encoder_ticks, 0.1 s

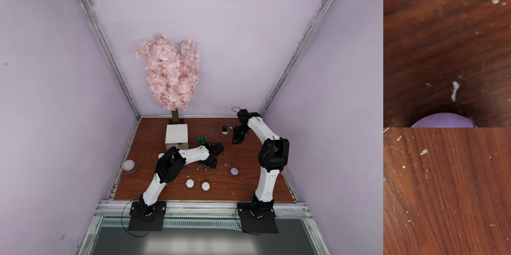R joints 5 118 105 -73 -9 -68, 406 -238 125, 5 16 -99, 96 -29 0, 54. L joints -55 125 93 -50 -6 -34, 269 -48 19, 16 -6 -99, -34 -94 0, 70. Camera -116 50 876, 64 2 -77, 1 -100 -1
2110,3386,3242,1214,1948,1279,54,1418,3473,3103,1484,1984,1657,70

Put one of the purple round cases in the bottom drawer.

2110,3386,3243,1214,1948,1279,71,1418,3473,3102,1484,1984,1657,64
